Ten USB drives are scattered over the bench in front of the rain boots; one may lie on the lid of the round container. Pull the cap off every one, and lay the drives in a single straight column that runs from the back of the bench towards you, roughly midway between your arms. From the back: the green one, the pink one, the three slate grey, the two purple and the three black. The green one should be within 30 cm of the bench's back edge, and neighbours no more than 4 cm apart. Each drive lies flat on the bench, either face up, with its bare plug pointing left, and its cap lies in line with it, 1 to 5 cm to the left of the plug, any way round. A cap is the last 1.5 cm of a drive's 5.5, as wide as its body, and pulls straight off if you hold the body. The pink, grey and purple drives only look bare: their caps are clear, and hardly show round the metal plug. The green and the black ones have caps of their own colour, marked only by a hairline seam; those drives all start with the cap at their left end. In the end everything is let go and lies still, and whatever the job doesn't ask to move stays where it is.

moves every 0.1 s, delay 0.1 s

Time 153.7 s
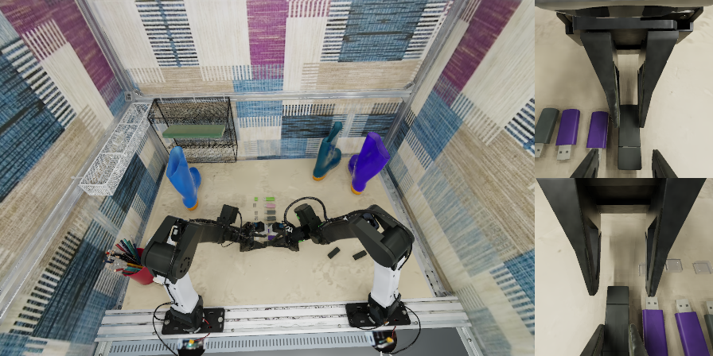C550 R501719348417556497498501600018 L495717349585553502503500400040

L498515495
L499513495
L500512495
L500511496
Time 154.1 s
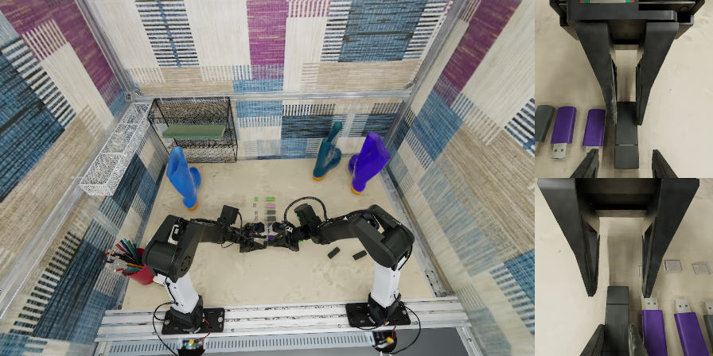C550 R501719348417556497498501600018 L495718348585553502503499400040

L500511496
L500511496
L500511496
L500511496
L499510497
L499506499
L500503500
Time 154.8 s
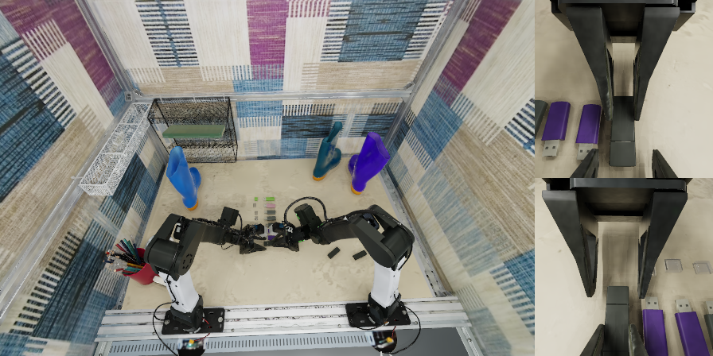C550 R501719348417556497498501600018 L494720347584554501503498400040

L500502501
hold
L499502500
L499502500
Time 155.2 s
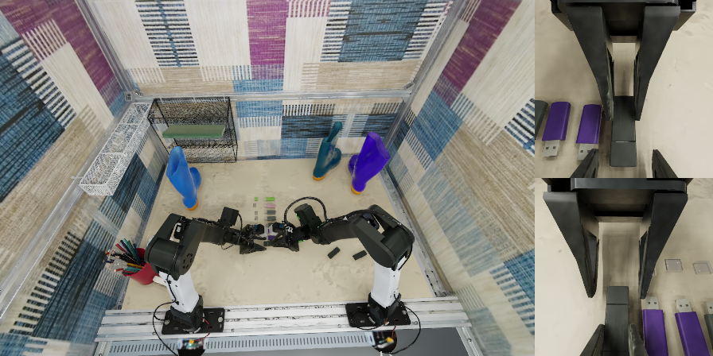C550 R501719348417556497498501600018 L494720348584554501502499400040

L499502500
hold
hold
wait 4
L500498499
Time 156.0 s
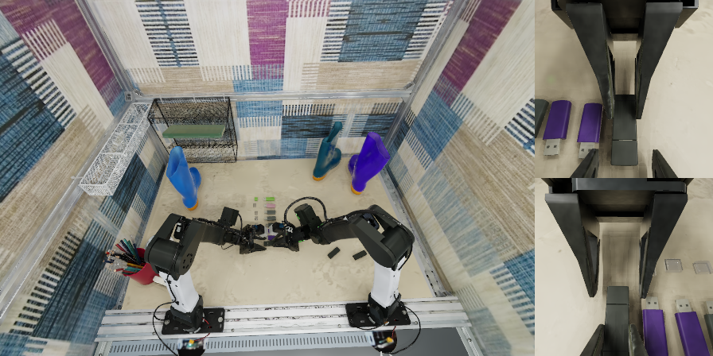C550 R501719348417556497498501600018 L494720348584554502503499400040

L500496499
L500496499
L500495499
L501495500500500500469
L501495500500500500469
L501495501500500500483
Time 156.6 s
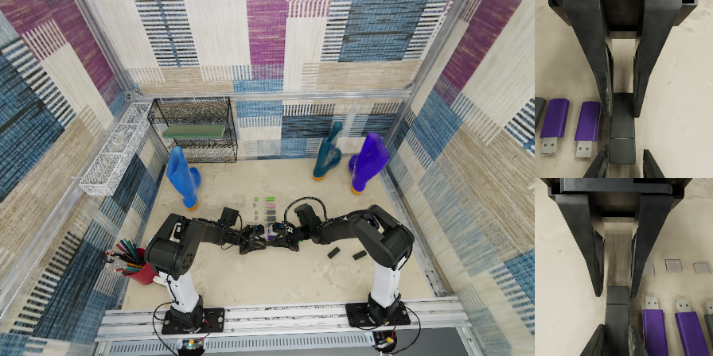C550 R501719348417556497498502600018 L494720348584555502503498400018

L501494500500500500492
L501494500500500500492
L501494500500500500492
L498494500
L494494500
R500501501 L489495500
R500502501 L485496500
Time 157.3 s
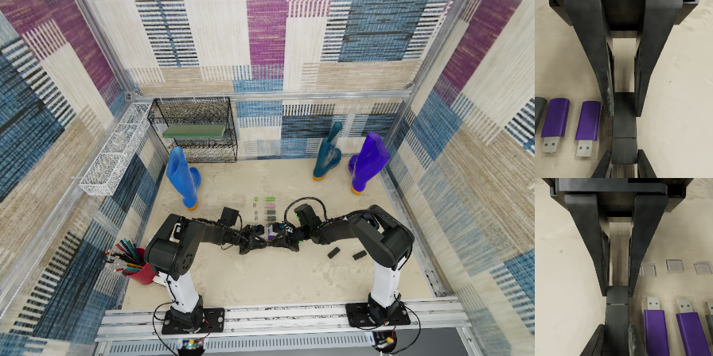C550 R501719348417556497497502600018 L494720347583555502502499400018

R501504501 L482498500
R501506501 L483499499
R501506500 L488498499
R501509499 L492497498500502497490
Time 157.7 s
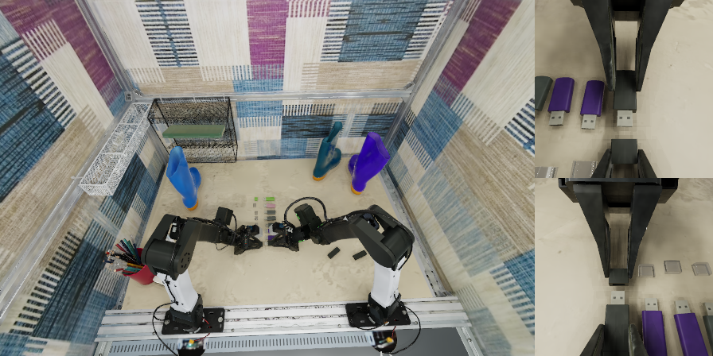C550 R501719348417555498498501600018 L488722348582557502504498400018

R502511498 L493497499500502497490
R502512498 L493497499500501496490
R503513497 L495497500500501496490
R503514497 L496498499499501496490
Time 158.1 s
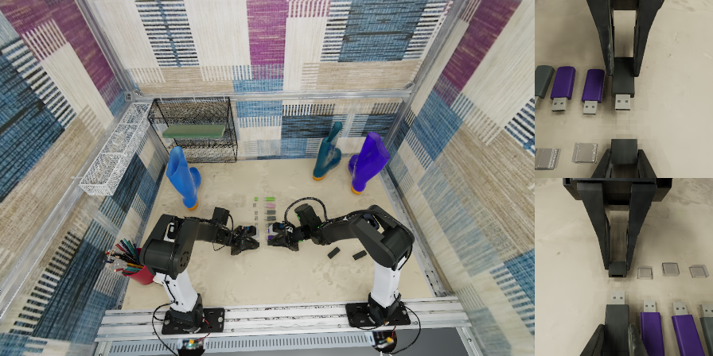C550 R501719348416555499498499600018 L485722348582558503504500400018

R503516497497500498490 L497499498499501496490
R503516497497500498490 L498499498498501496490
R503515496497500498490 L499498498498501496490
R503514496497500498490 L501497498498501496490
